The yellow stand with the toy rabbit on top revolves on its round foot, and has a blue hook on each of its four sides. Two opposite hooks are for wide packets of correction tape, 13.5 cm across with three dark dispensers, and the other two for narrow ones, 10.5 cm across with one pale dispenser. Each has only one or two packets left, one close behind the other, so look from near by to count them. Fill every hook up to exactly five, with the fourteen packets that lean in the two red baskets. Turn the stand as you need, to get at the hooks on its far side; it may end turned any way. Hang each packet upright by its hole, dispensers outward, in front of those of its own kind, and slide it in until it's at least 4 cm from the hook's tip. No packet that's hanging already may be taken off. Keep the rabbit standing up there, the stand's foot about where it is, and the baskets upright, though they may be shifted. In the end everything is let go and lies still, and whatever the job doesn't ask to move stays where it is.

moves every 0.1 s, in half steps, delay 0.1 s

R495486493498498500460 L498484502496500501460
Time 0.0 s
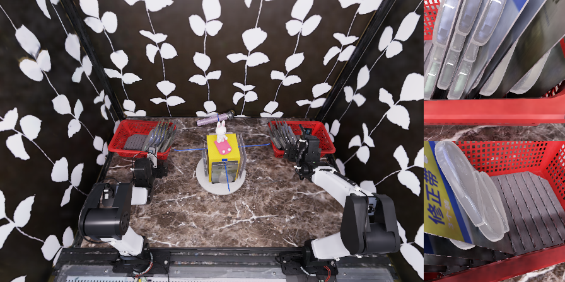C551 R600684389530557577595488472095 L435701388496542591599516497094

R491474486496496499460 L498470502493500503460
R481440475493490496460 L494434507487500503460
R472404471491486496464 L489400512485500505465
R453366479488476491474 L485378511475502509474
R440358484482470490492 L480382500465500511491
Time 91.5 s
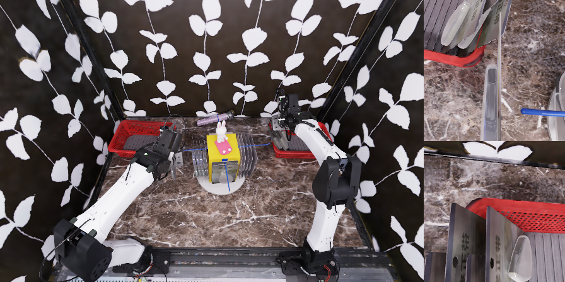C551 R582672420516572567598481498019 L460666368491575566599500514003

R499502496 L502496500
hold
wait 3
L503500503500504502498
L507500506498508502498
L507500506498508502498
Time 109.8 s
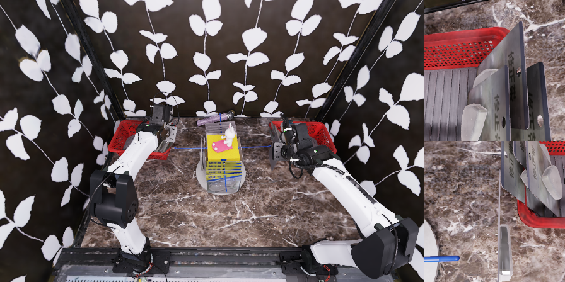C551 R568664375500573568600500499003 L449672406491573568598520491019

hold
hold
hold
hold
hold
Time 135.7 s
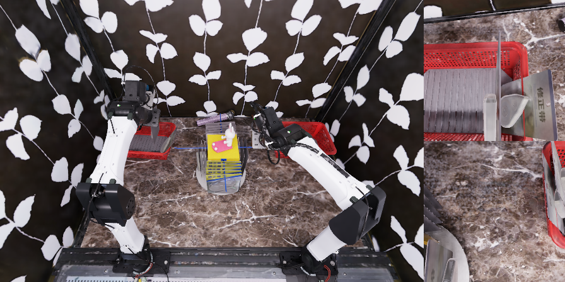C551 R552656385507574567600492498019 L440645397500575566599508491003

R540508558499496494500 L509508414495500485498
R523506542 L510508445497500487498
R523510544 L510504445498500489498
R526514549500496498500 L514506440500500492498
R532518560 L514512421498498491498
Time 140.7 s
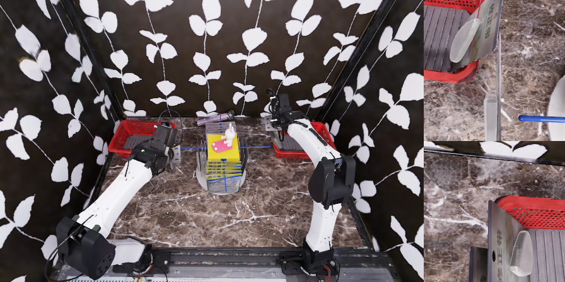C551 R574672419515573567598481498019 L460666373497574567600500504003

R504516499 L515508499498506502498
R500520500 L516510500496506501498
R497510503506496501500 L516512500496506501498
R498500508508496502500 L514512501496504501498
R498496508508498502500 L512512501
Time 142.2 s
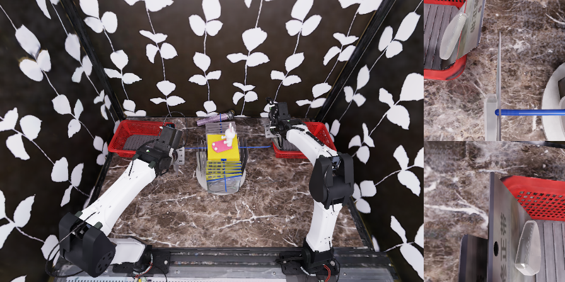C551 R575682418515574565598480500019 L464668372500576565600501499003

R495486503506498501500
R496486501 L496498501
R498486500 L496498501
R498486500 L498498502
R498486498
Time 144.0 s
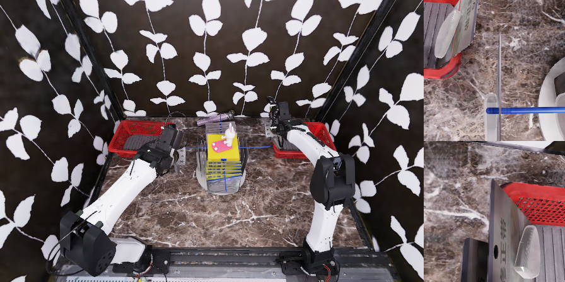C551 R575681418514573567598481500019 L464668372499576565600501500003

R530498503498500491500 L548504507
R543498501499500487500 L562500508
R551498501497502485500 L568490509
R553498502497502485500 L566492507
R543498501497502485500 L552492504
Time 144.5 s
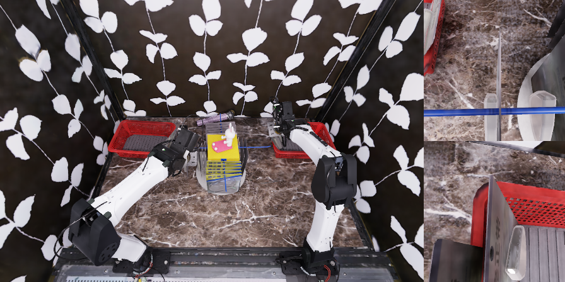C551 R581681419518573566597476501019 L477670373500576565600502498003

R535498500499502487500 L538494502
R521498499500500492481 L516494500500494500514
R515498499499502494481 L502494500500496500509
R510498500499502496494 L494492501500496500506
R508500500 L496492499
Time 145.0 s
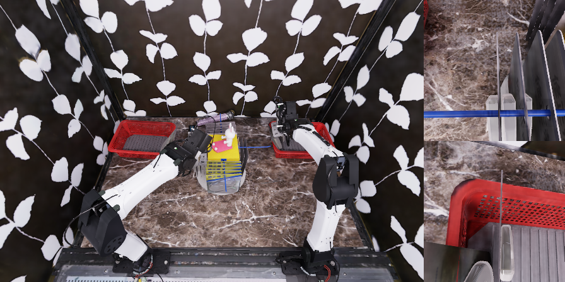C551 R584681419520572566596472502003 L483670373500575566600501500012

R508500500 L497482495
R508498500 L498474491
R509484498 L496468491500500502508
R510470494500502500498 L494468488497500503508
R510440490500502502498 L495466487497500503505
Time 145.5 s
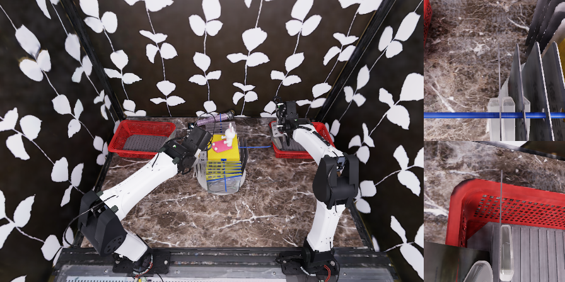C551 R585680419520573565596471502003 L483665373499575566600500501019

R511414488501502506498 L494462488
R507418489503502507498 L492476490
R500414484503500513498 L486486497494502507500
R493422478500498520498 L481494504494502509500
R491416477497498524498 L477494509496504509500
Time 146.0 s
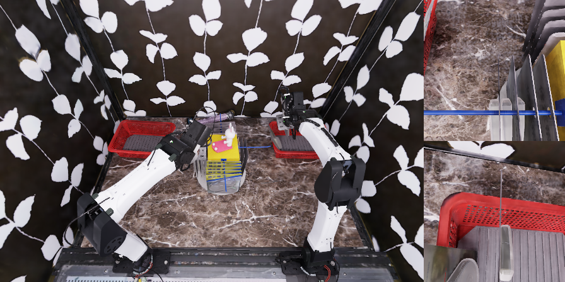C551 R587666418519572566596473501003 L482658372499574567600500501019

R489414465498500528498 L471496520496504509500
R486422452497500530498 L468500526495506511500
R483440441493500533498 L469500530496508509500
R482454424493500531498 L470502534496512509500
R483462412496500528498 L471504539496514509500
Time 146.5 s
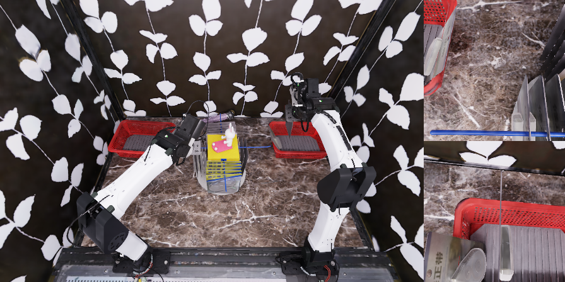C551 R587649411510574567599486500003 L475658377495574567600505502019

R481472401496500526498 L474500543498514510500
R481486401497500522498 L478500544500514508500
R481498410498500518498 L479500547501514506500
R485510413496500516498 L477502546501514506500
R486508446499500514498 L488500536501514504500
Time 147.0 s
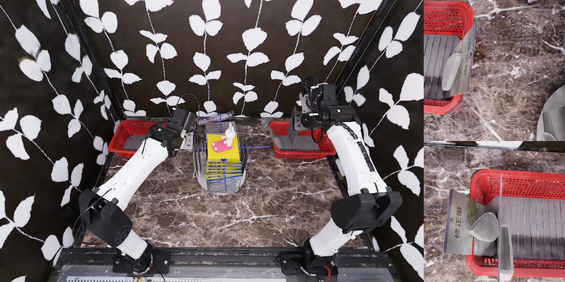C551 R586645390504575566600494500003 L467658385492575566599511500019

R481506447499500512498 L492506535501514504500
R478508442500500510498 L491512539501514504500
R476514425498500510498 L485518548501512504500
R477504446500500510498 L490516537502510502500
R461516454502498509498 L492518537502510502500
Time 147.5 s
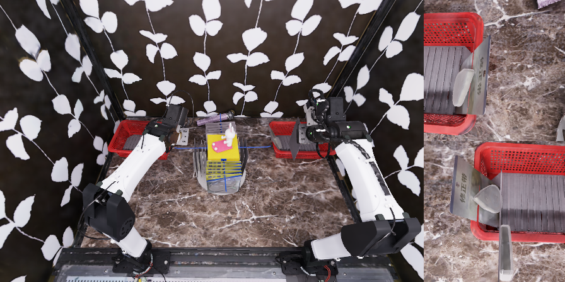C551 R585644376502575566600497500003 L463661392491574566599515497019

R447538461498500508498 L492522537502512502500
R441554462496500507498 L489528541501510504500
R444556485501504506498 L487538540499510504500
R454556506506508508498 L490542535499512504500
R457556519508510508498 L493542531499512504500
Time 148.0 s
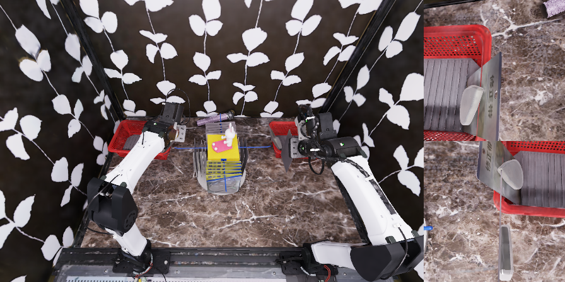C551 R576654368500577564600497504003 L459664398490573568598517496019

R459546526508510508498 L494538527497510503500
R460528530511508507498 L499532524498510502500
R464518531511508507498 L500528518498508500500
R469522528507508506498 L499526514498508500500
R474524523503506505498 L500524510498508500500
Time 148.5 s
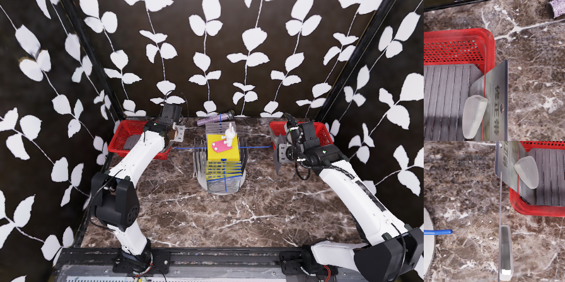C551 R570660370500575567600498502003 L458667402490572568598519494019

R477526521501506504498 L500526510498506502500
R477522519501504504498 L500528510496506501500
R475524519501504504498 L500530510496506501500
R476524517499504504498 L498530510496506501500
R476526517 L498528510498506502500
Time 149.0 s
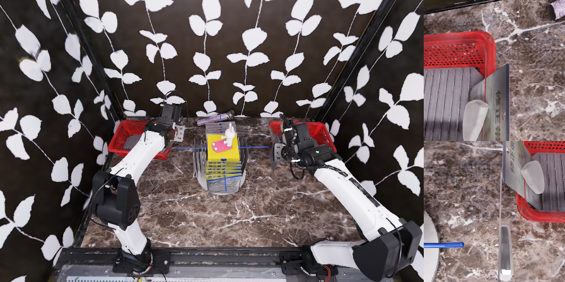C551 R567662372501574567600499501003 L457669404490572569598519493019

R480522516 L498526508496506499500
R485518513 L501524506496506499500
R487514511 L501520504496506499500
R488514510 L502520502496506499500
R488514510 L503518503496506499500
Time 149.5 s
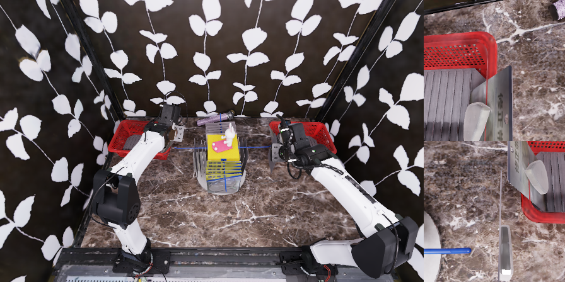C551 R566663373501574567600499500003 L457670404490572569598520493019

R488514510 L502520502496506499500
R490514506 L502518500496504499500
R495510503 L502514500
R498504502 L502504500
hold
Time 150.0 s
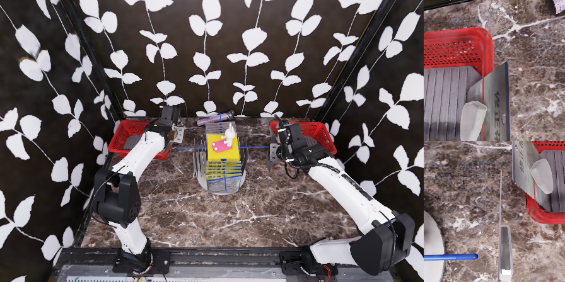C551 R565665374501574567600500499003 L457673405492573568598519491019

hold
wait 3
R496504499 L498506498
R490508498498498500498 L497512497
R486510499498496500498 L497522495
R488512499 L497522495
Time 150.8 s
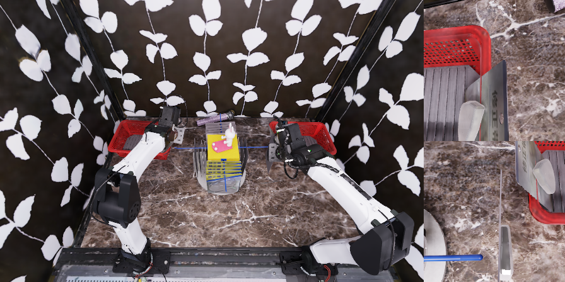C551 R563665374500574567600500500003 L457675404492574567598519490019

R492510498498498500498 L498512498
R492510498498498500498 L500506500
R494508499496498499498 L500502500
R492510498 L500506500
R495508497 L500502498
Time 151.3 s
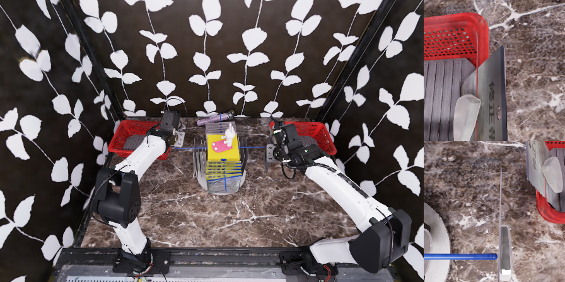C551 R562667374499575566600500501003 L457680403492574566598519490019

R493506496498496500498 L500502500
R493506496 L500502498
R493506496 L500502498
R495506497
R498506498 L500492500
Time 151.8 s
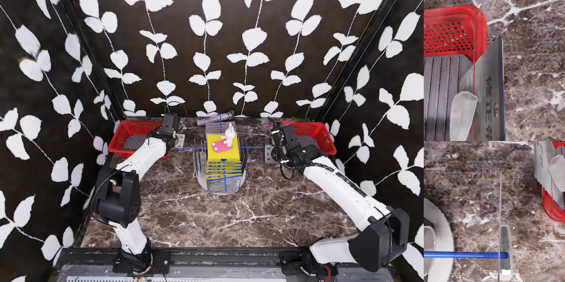C551 R560667374498575566600500503003 L457682403492574566598519490019

R500506498 L500490500
R500504498 L500490498
R500504498 L498492498
L498492498
L498492498
L498490498
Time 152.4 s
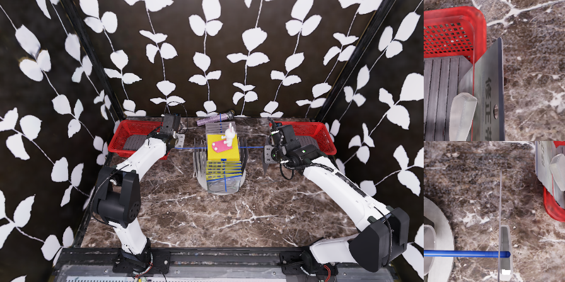C551 R560668374499576565600499503003 L457682403492574567598519490019

L500488498
L500488498
L500490500
L500494500
hold
hold
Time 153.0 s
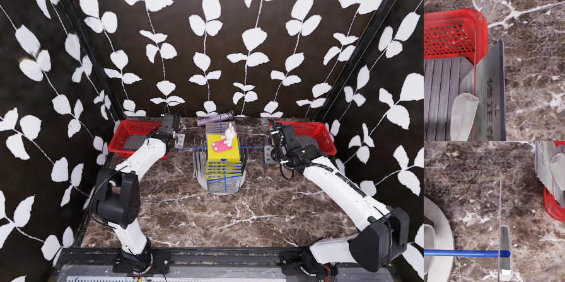C551 R560668374498576565600499503003 L457681403492573568598519491019

hold
R486504499 L492498500499500504500
R473506500502502500498 L483498502501500506500
R453506500 L467498503500500510500
R442500501 L456498504499498514500
R438494504504506501498 L450498505498498516500
R434492504502506502498 L450500505498500518500
R446492502502508502498 L460500503498500516500
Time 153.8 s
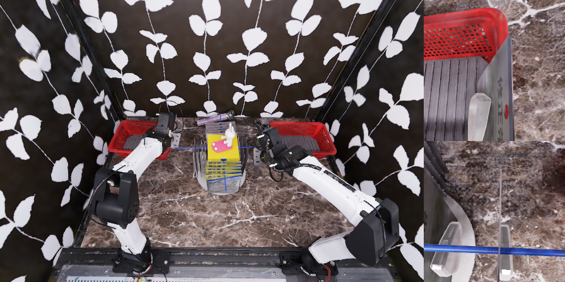C551 R547670373497575566600499506003 L450681404488573567597524491019

R461494499500508500498 L469500503499500514500
R484494498500508500514 L483500502500502510481
R498494500500508500509 L489500502498502508481
R506492499500506500506 L492502500499500506494
R506488501 L494502501
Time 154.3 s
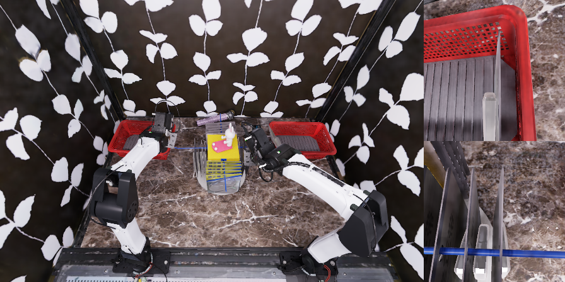C551 R541670373497575566600500504012 L447681405485572567595529491003

R507478497 L494502501
R506468493 L494502501
R504452491 L492486500500500502498
R505444489 L491468502
R510442492500504498508 L493440505499498496498
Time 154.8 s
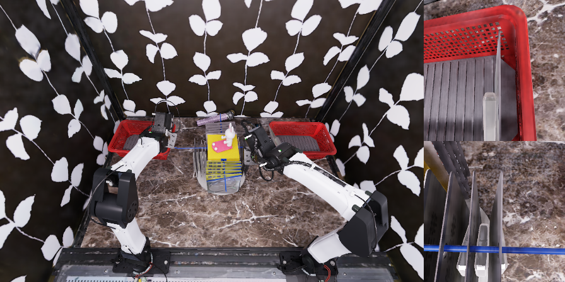C551 R541666372497575566600500504012 L446680404485573567595529490003

R515446495501504496508 L494412509500498492498
R517460496499504496505 L500418510500500490498
R525476506497504493500 L506428508497502485498
R535486516498504491500 L511442505490502479498
R539486527498504489500 L512436509489502475498
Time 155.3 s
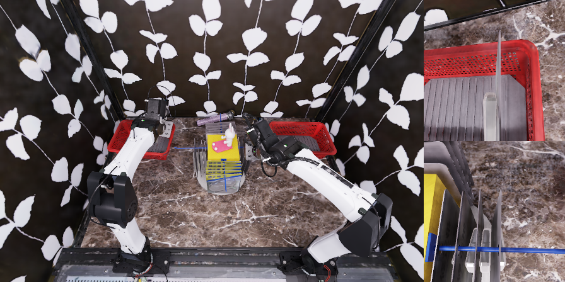C551 R542659373498575566600500503019 L444661407486571570596526492003

R534488524500502492500 L512460509489502477498
R533486528500500490500 L514474485485502474498
R538488533500498490500 L517480463482502471498
R544486543500498490500 L517464453483502467498
R534488532500498492500 L518470465488502473498
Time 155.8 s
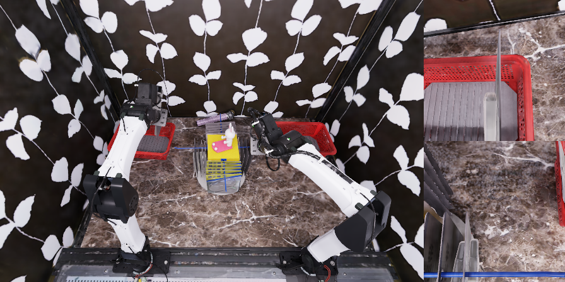C551 R550659379504575566600495500019 L444648405494573568599515492003

R527488533501496494500 L516486448491502477498
R527490537501496494500 L516506428490502481498
R533490546502496492500 L513504407492502482498
R528488541503498495500 L511492425498500483498
R525490543505496495500 L510488428501500486498
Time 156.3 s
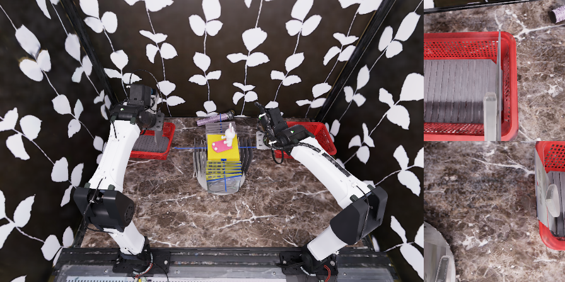C551 R557660385508576565599490499019 L444646392500576565599507492003

R525490545505496495500 L510498428499500487498
R529492554505496495500 L510508418497502487498
R524492546505496497500 L510502437499502487498
R520498546505496497500 L520508437498498489498
R519504545505496495500 L529518435498494491498
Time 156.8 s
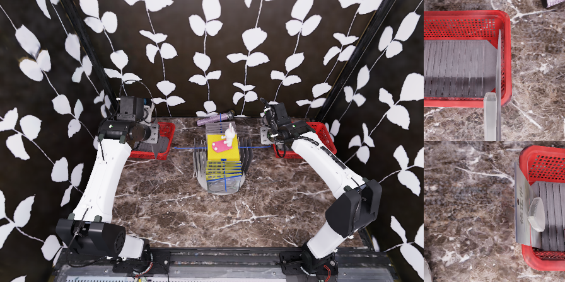C551 R562662392511575565599486500019 L443644378502575567600504492003

R523510552505496495500 L537532424496492491498
R519506543505496497500 L530520447497492493498
R517506541507496497500 L523534479502486492498
R516506540507496497500 L524558503501482494498
R515512542507496497500 L528580510499482494498
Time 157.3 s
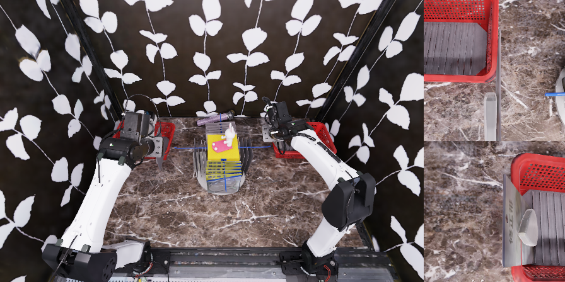C551 R566665399512574566599483500019 L449651367501576565600503495003

R513514532 L525548516503486495498
R512516527 L523522524510486492498
R509516523 L524510528512488492498
R511518523500498498500 L527520525508490494498
R512522521 L528526521505492495498
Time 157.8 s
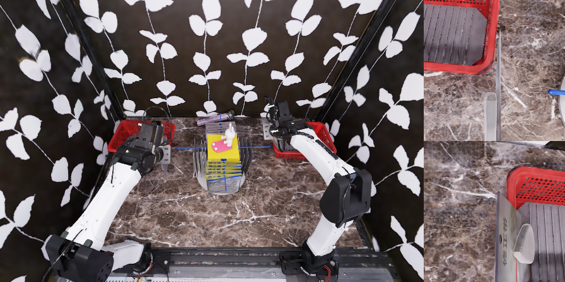C551 R568668404513572568598482500019 L453660368498576565600502500003

R508518518 L524522520503492495498
R509514516 L520522521501492494498
R509512514 L520518521501494496498
R509512514 L520518519501494496498
R507514514 L523520517
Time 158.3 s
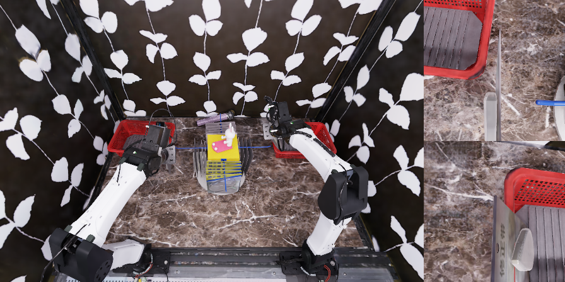C551 R569670406513572568598482500019 L456662371497574567600501502003

R508514512498500498500 L523522517
R506514510 L519520517
R506510508 L514516511
R506506508 L510514508
R506504508 L511512507
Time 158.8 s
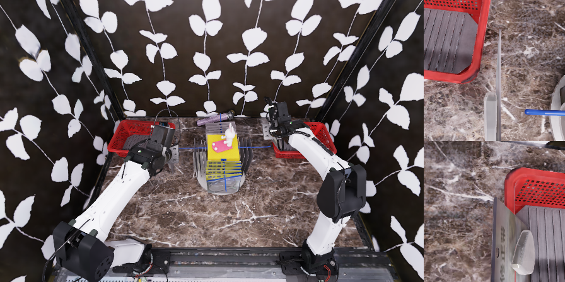C551 R569671407513573567598481501019 L458664372497574568600501503003

R506504508 L511514507
R507504506 L511514507
R507502506 L507512506
R505498503 L503508503
R503498503
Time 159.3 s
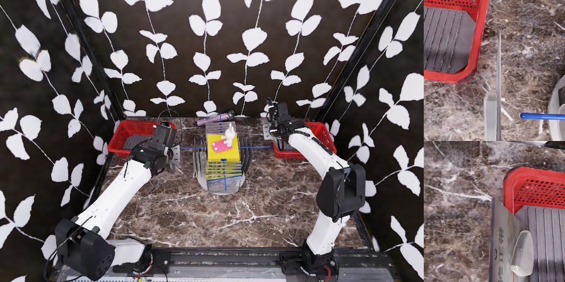C551 R570672407514573567598481501019 L459665373497574567600500504003

hold
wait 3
R500504500500502500500 L504504499498502502498
R498512498500506500500 L511506498
R499522496 L515508497498504502498
R501530494 L513508497498506502498
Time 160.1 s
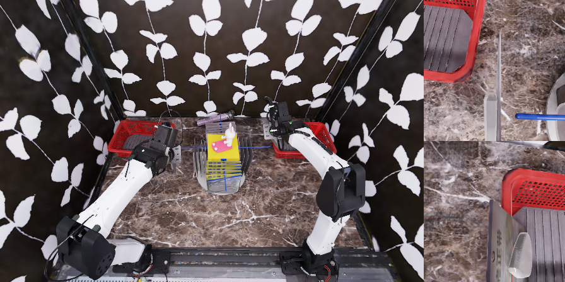C551 R570672408515572567598480500019 L461666373498575566600500503003

R504530493 L506506499
R503526495 L506506499
R501520496 L508504500
R501522496 L511504498498504502498
R501518496 L506504499
